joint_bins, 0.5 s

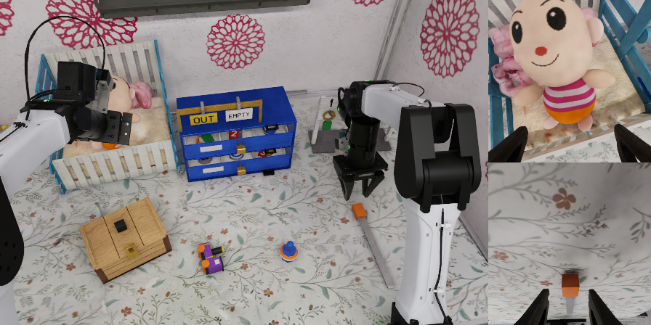R joints -5 124 96 -78 3 -5, 346 -343 42, -26 -1 -97, 0 -100 1, 42. L joints -12 118 98 -29 -6 5, 544 197 155, 68 -5 -73, -22 -97 -14, 91. Camera -119 2 745, 65 -12 -76, -18 -98 0

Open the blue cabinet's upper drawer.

162 69 72 198 132 162 128 128 128 128 128 128 128 254
